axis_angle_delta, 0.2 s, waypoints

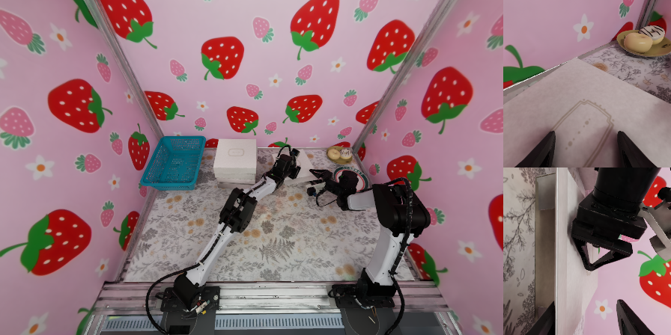R 490 -218 74, 76 60 -26, 27 7 96, 55. L 577 -144 56, 71 -58 -40, -63 -77 0, 61. Camera -51 89 798, 64 -1 -77, -1 -100 0

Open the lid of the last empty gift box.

right position: 0.4 0.3 -1.5; rotation: 0.15 -0.59 -0.79 3.1; gripper: 5.2
left position: -0.5 -0.3 -0.8; rotation: 0.35 0.64 -0.68 1.5; gripper: 6.2
